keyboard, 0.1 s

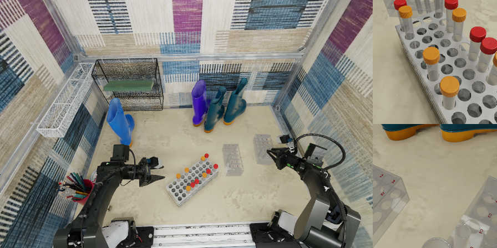R 388 739 428, -46 47 75, 86 4 51, 14. L -117 715 315, 84 50 21, 20 8 -98, 41. Camera 887, -1 78 63, 100 1 0

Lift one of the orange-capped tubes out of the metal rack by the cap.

R> d1 f1 x4 L> a1 f1 s1
